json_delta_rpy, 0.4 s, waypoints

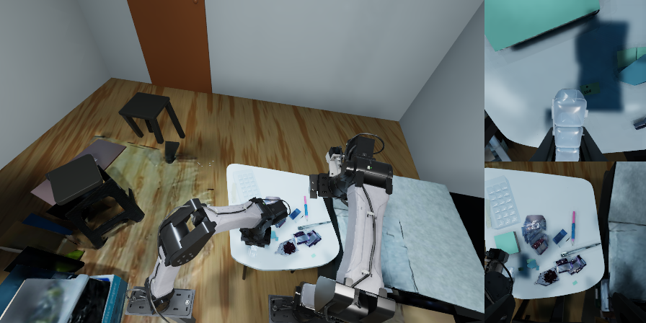R 275 -274 306, 43 2 -90, -1 -100 -3, 92. L 205 -75 37, 1 -1 -100, -11 -99 1, 22. Camera -122 -19 881, 65 1 -76, 5 -100 3

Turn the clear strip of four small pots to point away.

{"right": {"position": {"x": 0.0, "y": 0.0, "z": 0.1}}, "left": {"position": {"x": 0.1, "y": 5.2, "z": -17.8}, "rotation": {"roll": 1.5, "pitch": 0.9, "yaw": 0.8}, "grip": 0.21}}
